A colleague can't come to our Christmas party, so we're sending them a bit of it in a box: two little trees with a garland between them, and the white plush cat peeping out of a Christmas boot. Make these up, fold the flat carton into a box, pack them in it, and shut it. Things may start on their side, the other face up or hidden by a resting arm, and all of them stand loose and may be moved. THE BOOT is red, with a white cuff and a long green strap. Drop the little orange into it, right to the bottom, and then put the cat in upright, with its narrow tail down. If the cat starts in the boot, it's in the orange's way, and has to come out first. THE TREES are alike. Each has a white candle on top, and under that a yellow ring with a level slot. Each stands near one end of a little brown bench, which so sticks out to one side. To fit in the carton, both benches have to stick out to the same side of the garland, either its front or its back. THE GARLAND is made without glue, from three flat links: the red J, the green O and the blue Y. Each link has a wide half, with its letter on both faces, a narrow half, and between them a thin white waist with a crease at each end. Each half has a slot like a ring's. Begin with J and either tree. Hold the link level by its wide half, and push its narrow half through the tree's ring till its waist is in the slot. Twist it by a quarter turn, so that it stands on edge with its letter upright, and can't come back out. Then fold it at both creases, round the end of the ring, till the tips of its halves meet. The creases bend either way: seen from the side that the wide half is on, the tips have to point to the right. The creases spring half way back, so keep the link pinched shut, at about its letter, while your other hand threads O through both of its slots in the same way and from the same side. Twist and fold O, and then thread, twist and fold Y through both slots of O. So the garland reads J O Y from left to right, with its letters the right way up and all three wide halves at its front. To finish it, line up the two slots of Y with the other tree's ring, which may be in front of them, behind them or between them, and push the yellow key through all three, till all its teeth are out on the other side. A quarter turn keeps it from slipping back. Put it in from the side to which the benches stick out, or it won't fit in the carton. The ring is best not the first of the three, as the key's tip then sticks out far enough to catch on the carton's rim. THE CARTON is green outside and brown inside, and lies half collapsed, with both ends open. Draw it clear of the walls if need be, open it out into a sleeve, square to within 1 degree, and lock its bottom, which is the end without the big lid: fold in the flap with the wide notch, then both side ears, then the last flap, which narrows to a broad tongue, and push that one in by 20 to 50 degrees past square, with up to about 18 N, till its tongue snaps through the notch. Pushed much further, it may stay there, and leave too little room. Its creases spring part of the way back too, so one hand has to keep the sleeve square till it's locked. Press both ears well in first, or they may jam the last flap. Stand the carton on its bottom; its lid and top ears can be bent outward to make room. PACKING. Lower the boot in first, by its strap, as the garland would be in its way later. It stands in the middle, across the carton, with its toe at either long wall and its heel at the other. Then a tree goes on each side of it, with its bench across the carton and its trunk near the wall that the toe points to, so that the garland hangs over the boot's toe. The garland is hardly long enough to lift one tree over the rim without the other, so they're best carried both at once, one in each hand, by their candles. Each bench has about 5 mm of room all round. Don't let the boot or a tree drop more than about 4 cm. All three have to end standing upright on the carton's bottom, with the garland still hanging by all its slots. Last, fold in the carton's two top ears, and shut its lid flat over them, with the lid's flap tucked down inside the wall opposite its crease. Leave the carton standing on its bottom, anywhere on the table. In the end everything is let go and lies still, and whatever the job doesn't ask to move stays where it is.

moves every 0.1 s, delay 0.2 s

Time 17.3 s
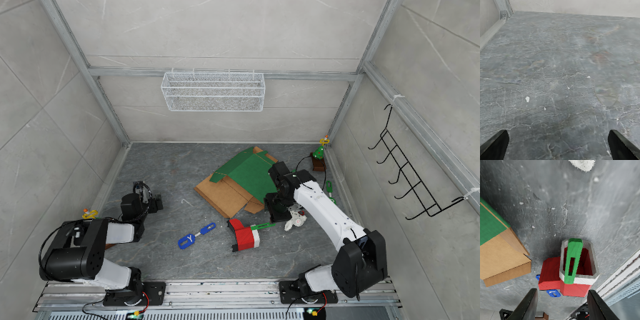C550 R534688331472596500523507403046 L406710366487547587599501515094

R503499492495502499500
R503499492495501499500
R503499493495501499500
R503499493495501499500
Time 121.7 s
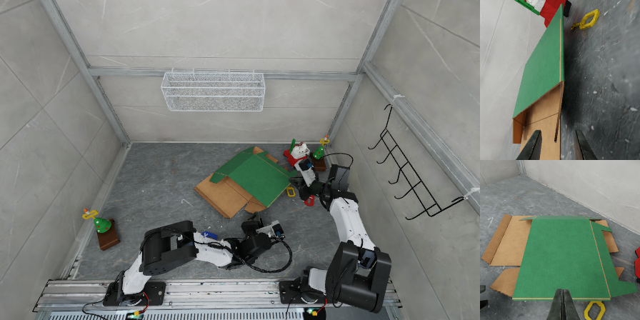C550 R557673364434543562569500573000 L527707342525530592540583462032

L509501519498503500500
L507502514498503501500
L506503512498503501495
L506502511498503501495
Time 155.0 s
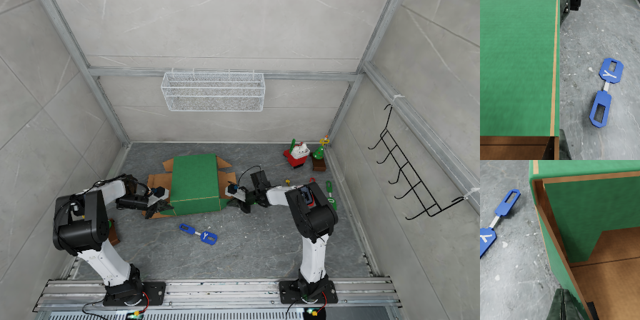C550 R494713358415552500501501600000 L439703347584552511513500401002

R481504521501502504500 L500508502
R476503518502502504500 L500508502
R480501514503501504500 L500508501
R477500510504501503500 L500508501
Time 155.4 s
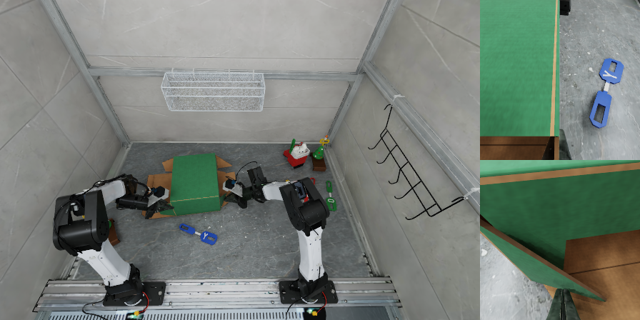C550 R490714364413550500503504600000 L439703347584552512514499401002

R479500508504501502500 L500508501
R477499507505501502500 L500508501
R480499507505501502500 L500508501
R482499505505501501500 L500508501
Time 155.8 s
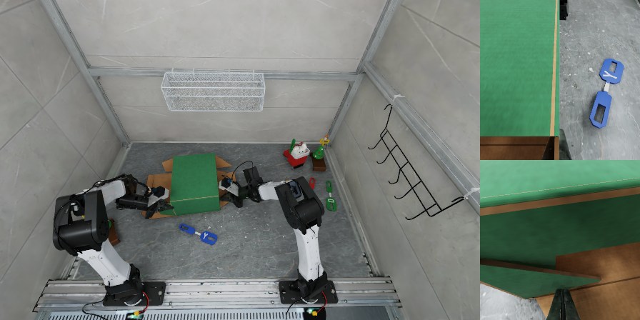C550 R485714364413549500502505600000 L439703347584552512514499401002

R484500504505501501500 L500508501
R482500501505500501500 L500508501
R481500499505499502500 L500508501
R481500499505499502500 L500508501
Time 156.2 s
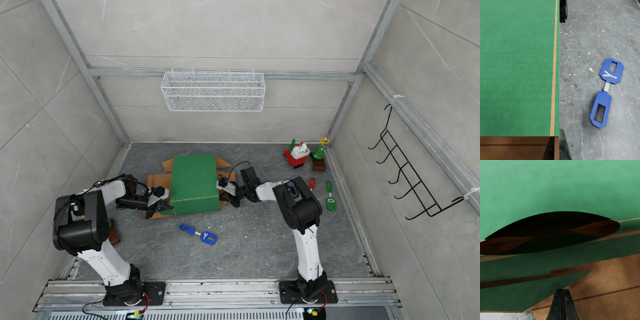C550 R483714365413549502504504600000 L439703347584552512514499401002

R482500498504498502500 L500508501
R483500497504498502500 L500508501
R485500497504498502500 L500508501
R486500497504498502500 L500508501
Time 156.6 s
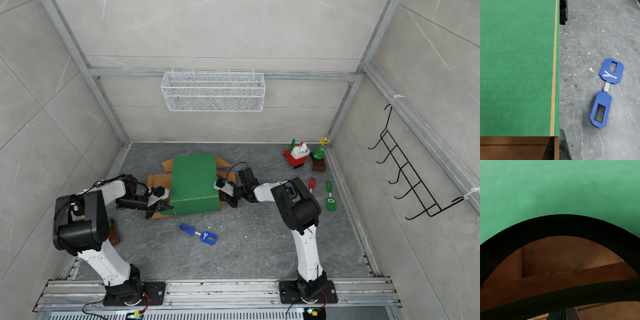C550 R481714365413549503505503600000 L439703347584552512514499401002

R487500496503497502500 L500508501
R487501496503497502500 L500508501
R487501495503497502500 L500508501
R487501495503497502500 L500508501
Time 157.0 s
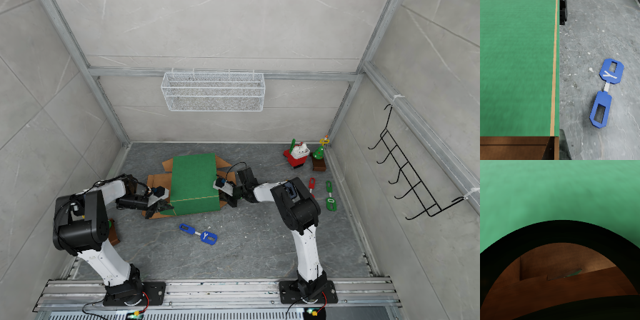C550 R481714365413549504506502600000 L439703347584552512514499401002

R487501495503497502500 L500508501
R487501496503497502500 L500508501
R487501495503497502500 L500508501
R489501495502497502500 L500508501
R490502494501497501500 L500508501
R505499498501498500500 L500508501
R519496501501499500500 L500508501
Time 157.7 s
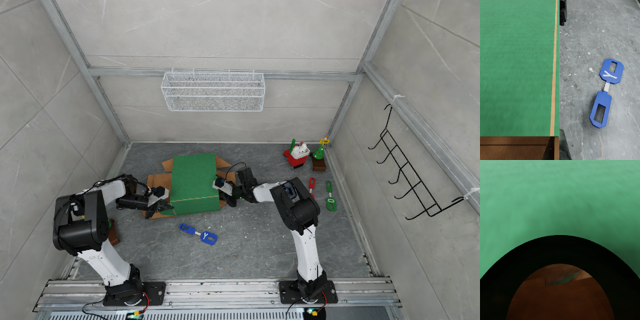C550 R480714366413548505506501600000 L439703347584552512514499401002

R532493504501501499500 L500508501
R544490507500502498500 L500508501
R552487509500503498500 L500508501
R553486509500503498500 L500508501
